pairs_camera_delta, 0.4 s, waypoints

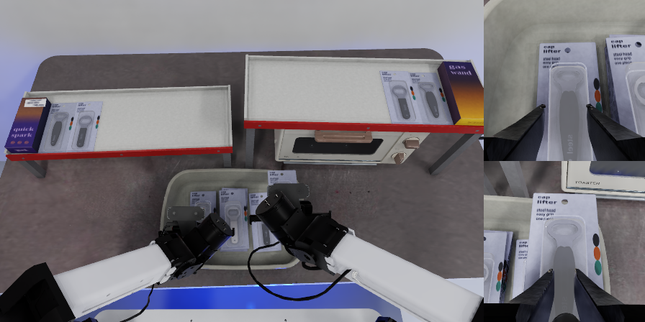R 102 104 794, -1 -22 97, 100 -2 0, 18. L -106 151 854, -3 -21 98, 100 0 3, 36. Camera 873, 0 -48 -88

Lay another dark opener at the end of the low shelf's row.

R: position x=+16 y=-19 z=-26 rotation rx=-0.4 ry=-0.4 rz=-0.1 grip=-18 | L: position x=+3 y=+12 z=+24 rotation rx=+0.4 ry=+0.2 rz=-0.6 grip=+1
